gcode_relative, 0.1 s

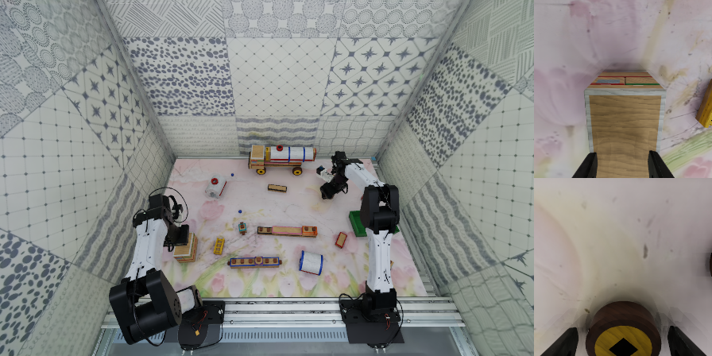R 496 -255 21, 15 10 -98, 57 -82 1, 69. L 218 380 109, 15 2 -99, 7 -100 -1, 40. Camera -112 59 894, 63 -1 -78, -1 -100 0

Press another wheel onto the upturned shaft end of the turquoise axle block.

T1 G91 G1 X0.0 Y0.0 Z0.0 A0.0 B0.0 C0.0 S70.0
T2 G91 G1 X0.0 Y0.0 Z0.0 A0.0 B0.0 C0.0 S40.3
